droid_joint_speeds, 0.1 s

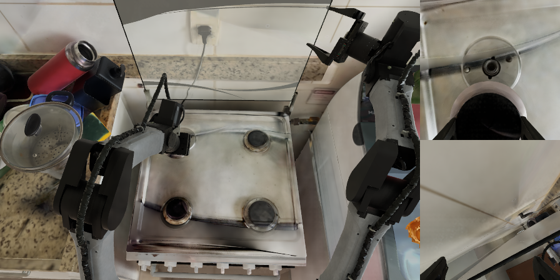R joints -17 137 126 2 -64 117, 628 -258 287, 67 74 -6, -45 34 -83, 89. L joints -14 123 76 -20 -3 -8, 455 127 -26, 39 -4 -92, -9 -100 1, 65. Camera 35 -4 779, 48 2 -88, 3 -100 -1

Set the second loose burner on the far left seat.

[0.00, 0.00, 0.00, 0.00, 0.00, 0.00, 0.05, 0.02, 0.00, 0.01, 0.00, 0.04, 0.01, 0.38]
